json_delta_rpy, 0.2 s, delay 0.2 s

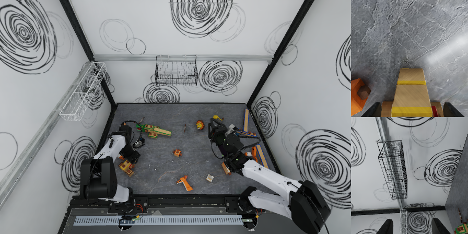R 342 -135 270, 96 26 0, -2 7 -100, 42. L 232 320 56, 0 0 -100, -59 -81 0, 65. Camera -126 65 886, 64 -1 -77, 0 -100 1

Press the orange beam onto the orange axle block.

{"right": {"grip": 0.47}, "left": {"position": {"x": 17.5, "y": 3.3, "z": 21.4}, "rotation": {"roll": -0.3, "pitch": -2.6, "yaw": 2.8}}}
